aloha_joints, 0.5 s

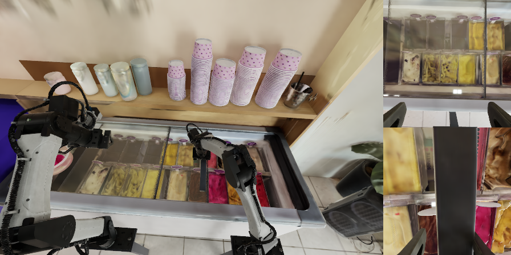R joints 32 138 108 -54 12 32, 427 -79 25, 21 -12 -97, -2 -99 12, 49. L joints 13 77 99 -84 6 10, 274 355 344, 47 0 -88, 2 -100 1, 94. Camera -75 -18 836, 68 2 -73, 6 -100 3
[0.225, 1.346, 1.728, -1.474, 0.107, 0.180, 1.00, 0.566, 2.401, 1.879, -0.937, 0.214, 0.560, 0.52]

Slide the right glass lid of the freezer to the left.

[0.225, 1.346, 1.728, -1.474, 0.107, 0.180, 1.00, 0.543, 2.237, 1.799, -0.940, 0.138, 0.530, 0.51]
